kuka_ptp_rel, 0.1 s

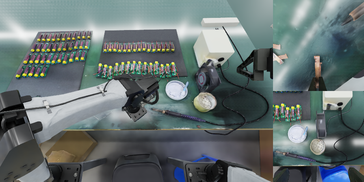R joints -12 78 99 -84 -6 -10, 279 -352 304, 46 0 -89, 0 -100 0, 92. L joints -53 119 89 -58 0 0, 242 -7 36, 2 -2 -100, -80 -61 0, 6. Camera 85 -27 573, 44 2 -90, 0 -100 -2

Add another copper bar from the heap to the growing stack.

L: PTP_REL {A1 0.03, A2 0.01, A3 0.13, A4 -0.09, A5 -0.08, A6 0.03}
L: GRIP(0.0)
